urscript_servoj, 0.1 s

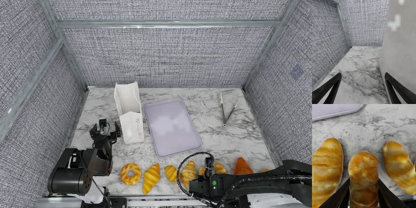R joints 81 75 28 -45 30 85, 108 -168 26, 48 -12 -87, -8 -99 9, 50. L joints -1 88 9 71 -13 3, 356 333 134, 97 20 -14, 19 -98 -8, 93. Camera -111 75 880, 63 0 -78, -1 -100 0
servoj([1.4115, 1.3090, 0.4820, -0.7840, 0.5279, 1.4777]) # right
rq_move(117) # right
servoj([-0.0253, 1.5435, 0.1654, 1.2442, -0.2219, 0.0500]) # left
rq_move(0) # left

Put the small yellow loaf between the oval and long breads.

servoj([1.4221, 1.3001, 0.4658, -0.7992, 0.5439, 1.5014]) # right
rq_move(62) # right
